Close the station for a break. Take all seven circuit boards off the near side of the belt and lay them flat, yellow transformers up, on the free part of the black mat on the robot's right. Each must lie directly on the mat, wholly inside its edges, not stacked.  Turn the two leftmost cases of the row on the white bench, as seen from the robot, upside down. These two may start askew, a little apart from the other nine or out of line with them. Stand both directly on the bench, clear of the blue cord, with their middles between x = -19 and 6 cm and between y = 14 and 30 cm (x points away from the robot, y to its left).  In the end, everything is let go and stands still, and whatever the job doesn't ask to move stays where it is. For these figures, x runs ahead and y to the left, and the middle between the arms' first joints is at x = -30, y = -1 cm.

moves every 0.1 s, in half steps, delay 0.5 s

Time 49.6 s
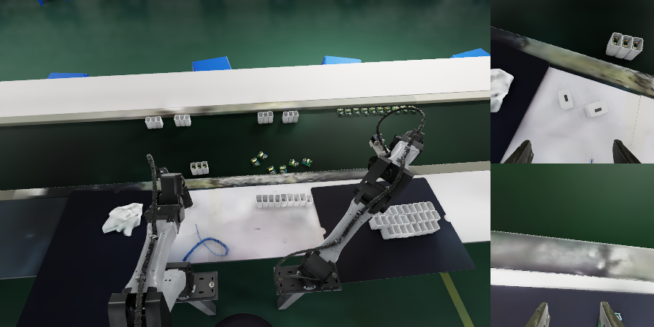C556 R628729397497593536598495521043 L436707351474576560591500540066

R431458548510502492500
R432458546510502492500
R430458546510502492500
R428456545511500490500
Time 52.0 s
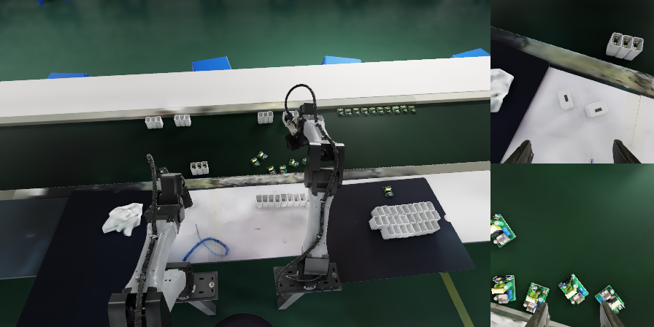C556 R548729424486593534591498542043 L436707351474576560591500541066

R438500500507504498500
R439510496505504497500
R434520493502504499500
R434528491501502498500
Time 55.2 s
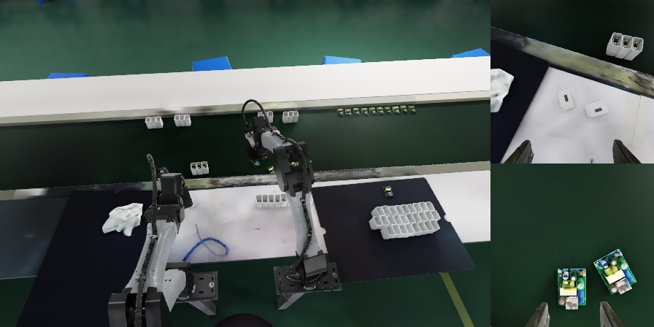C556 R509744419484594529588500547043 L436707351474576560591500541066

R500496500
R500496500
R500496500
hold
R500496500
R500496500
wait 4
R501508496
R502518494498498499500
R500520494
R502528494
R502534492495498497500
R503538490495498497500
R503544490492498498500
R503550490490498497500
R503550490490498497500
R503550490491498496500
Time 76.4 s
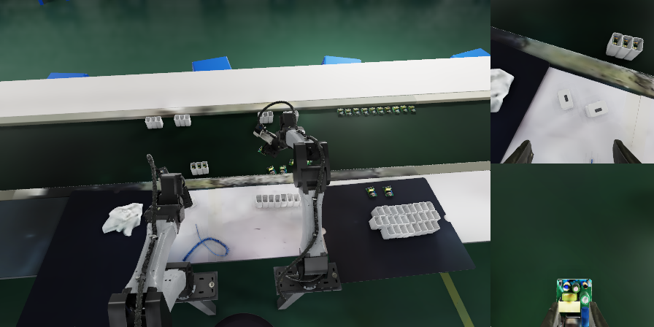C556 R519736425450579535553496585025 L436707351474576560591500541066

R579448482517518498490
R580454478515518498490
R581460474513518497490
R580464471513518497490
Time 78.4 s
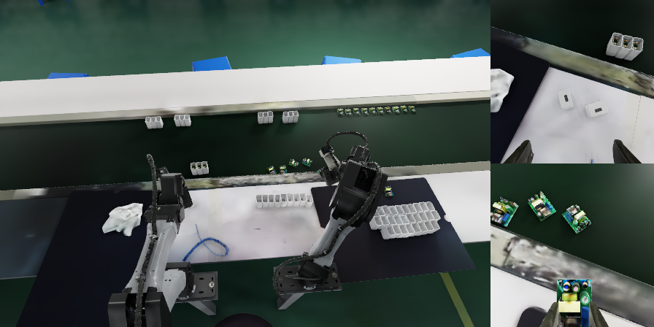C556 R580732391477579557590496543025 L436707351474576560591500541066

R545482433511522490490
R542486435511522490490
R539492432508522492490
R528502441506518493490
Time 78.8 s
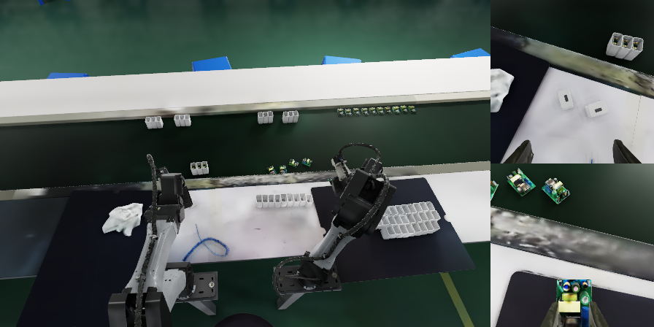C556 R589732380485579560595495531025 L436707351474576560591500541066

R521510454503514497490
R511506474503506497490
R507510481501504498490
R503516482500502500490
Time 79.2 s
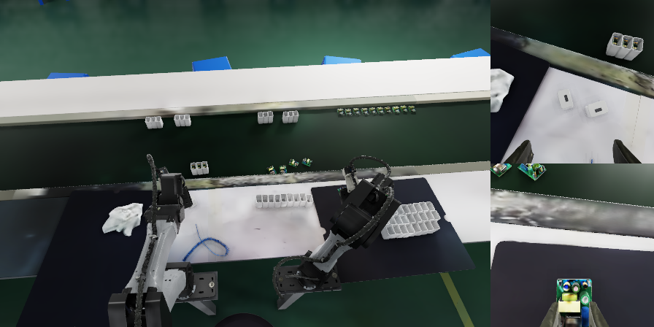C556 R596733368494578562598494517025 L436707351474576560591500541066

R498518483
R496524484497502503490
R494524490497500503490
R496520493
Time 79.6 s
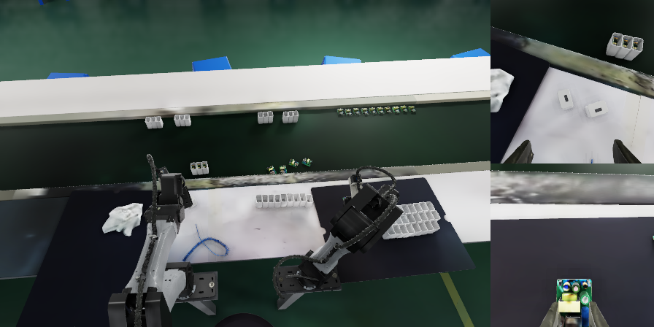C556 R599735361499579562599495509025 L436707351474576560591500541066

R498518493499500504490
R501512496499500502490
R501512496
R504510499500500500490
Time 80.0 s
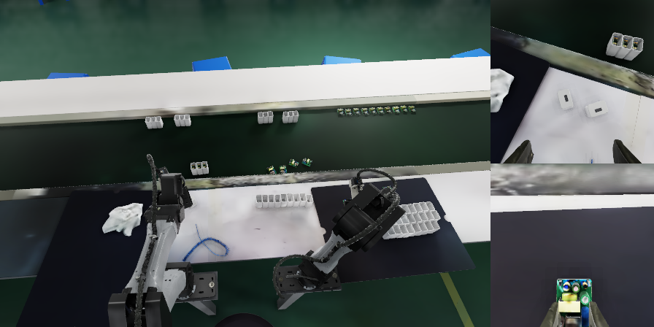C556 R599738359498580560600497508025 L436707351474576560591500541066

R506508502500500500490
R508502502
R507496504
R508492502
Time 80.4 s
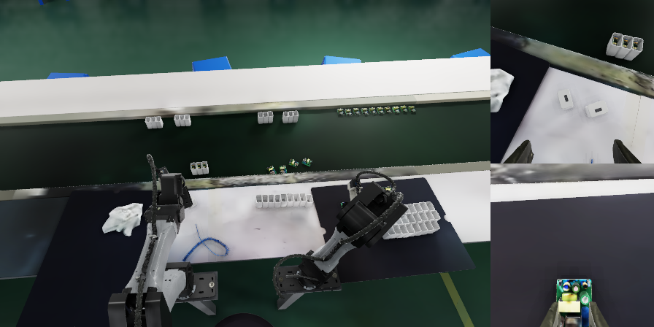C556 R598742358495581558600501507025 L436707351474576560591500541066

R506494502
R506494502503500497524
R506494502503500497524
R506494502503500497521
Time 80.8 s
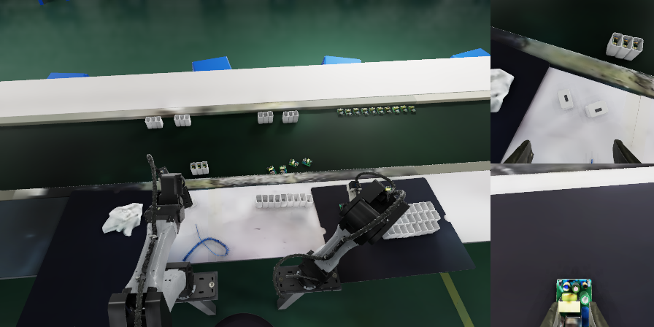C556 R598745358493582556600503507025 L436707351474576560591500541066

R506494502
R504494501
R502494501
R500496500
R500496500
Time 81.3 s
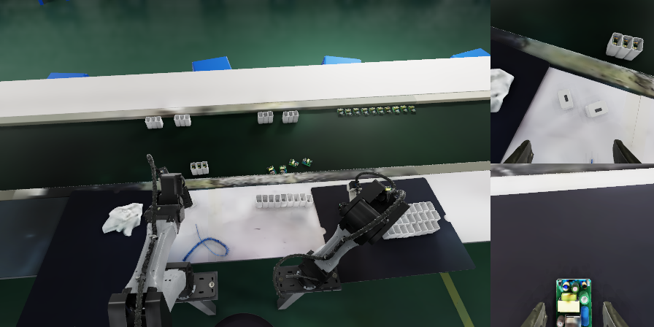C556 R598744358494582557600503507047 L436707351474576560591500541066

R500496500
hold
hold
hold
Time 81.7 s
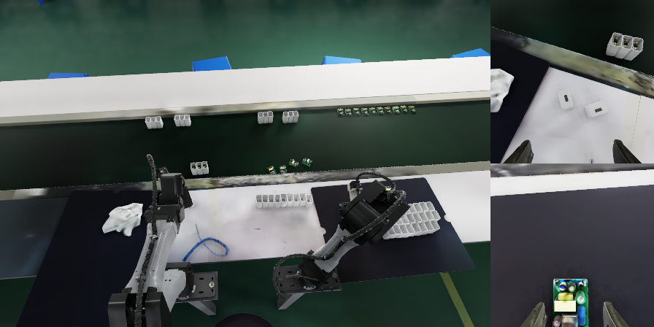C556 R599744358494582557600502507048 L436707351474576560591500541066

hold
hold
hold
hold
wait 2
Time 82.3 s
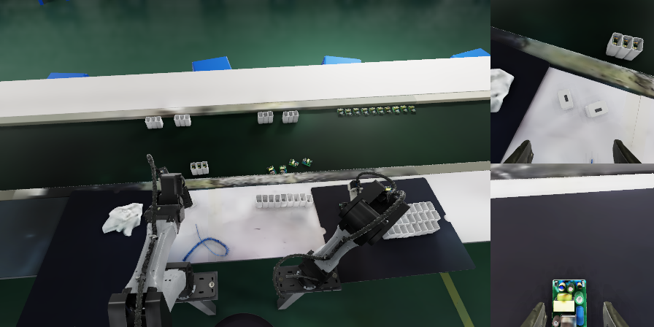C556 R599744359495582558600501507048 L436707351474576560591500541066

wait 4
R505458505509500488500
R510416509519500476500
R504400526521492475500
R494410540516484477500
R474464553502472492500
R461500568493464502500
R459508578490462506500
R457512578490462506500
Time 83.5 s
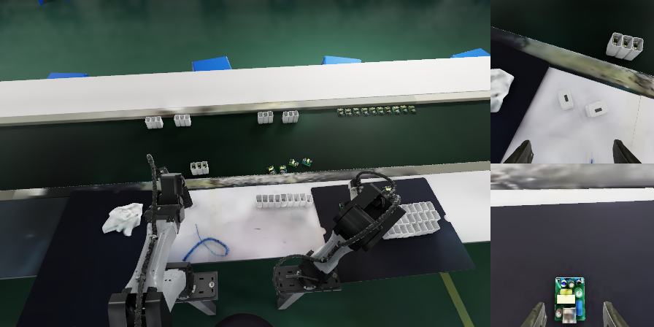C556 R599736359500578562600494507048 L436707351474576560591500541066

R451508574490462506500
R450506574491462504500
R446510573491462504500
R442514570489462503500
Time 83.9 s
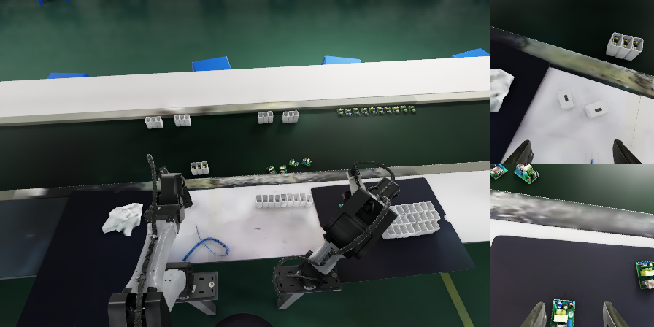C556 R597728368498575566597486520048 L436707351474576560591500541066

R439516567488464505500
R438514564491464504500
R432514561491464504500
R431516558491464504500
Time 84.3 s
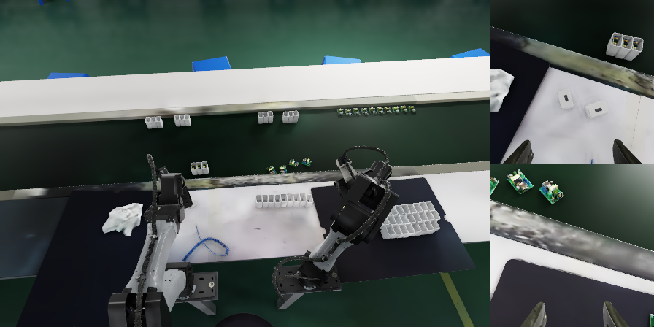C556 R591727380485577563591487539048 L436707351474576560591500541066

R427518555491464504500
R426522553489464503500
R425526550489464503500
R423528550489466503500
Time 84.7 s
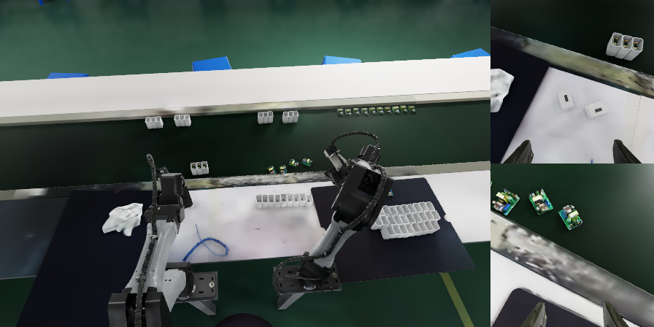C556 R583727392474578557582487555048 L436707351474576560591500541066

R422532544488466505500
R421534539488468505500
R429540533488470505500
R435542526486474505500
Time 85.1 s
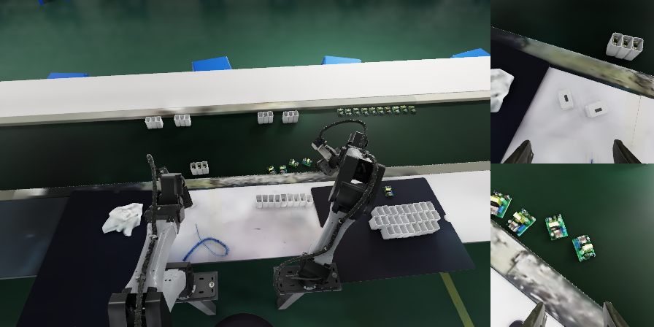C556 R573727402464578551571488570048 L436707351474576560591500541066

R455538513487482503500
R463540509487484503500
R467542506488486505500
R473538507489490503500
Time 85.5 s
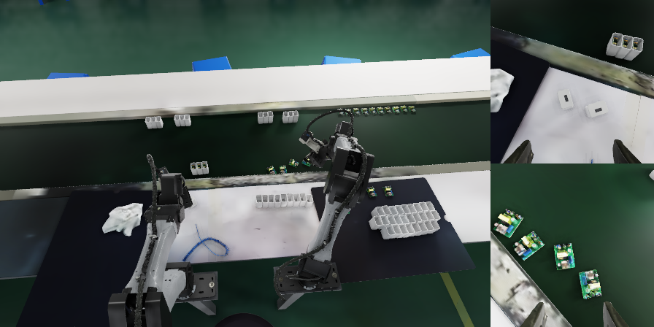C556 R563729411456579543558489581048 L436707351474576560591500541066

R475544502488492505500
R477542500489492503500
R481540503489494503500
R483540502489494503500
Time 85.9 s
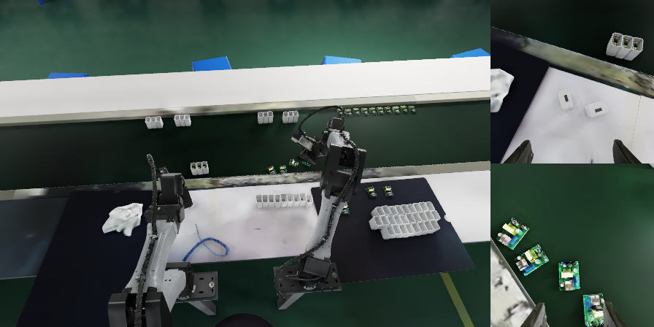C556 R557732415452580537551491586048 L436707351474576560591500541066

R482538499489496503500
R484536498491496504500
R484538498491496504500
R484540500491496504500
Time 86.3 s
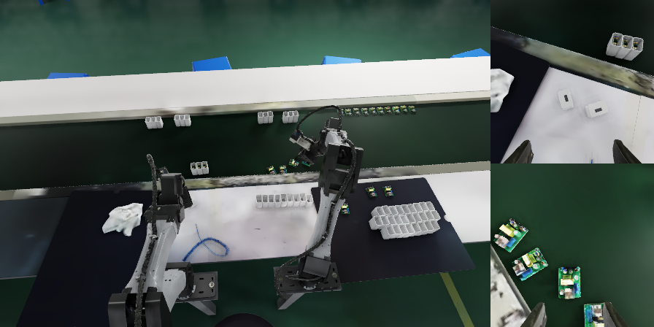C556 R556735417451580534548493587048 L436707351474576560591500541066

R484536500491496504500
R484530498491496504500
R484524498493496502500
R484522498493496502500
